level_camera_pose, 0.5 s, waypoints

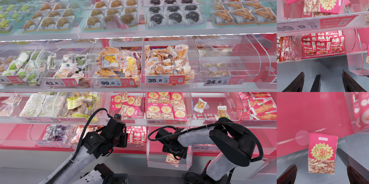R 162 853 420, 15 93 33, 94 -3 -35, 83. L -137 687 421, 11 77 63, 99 0 -17, 63. Camera 750, -4 67 74, 100 6 0
R540713355515593533594497465083 L466672355511577563599500483063

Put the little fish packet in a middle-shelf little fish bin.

R541729356517593534593497462084 L466672355511577563599500483064
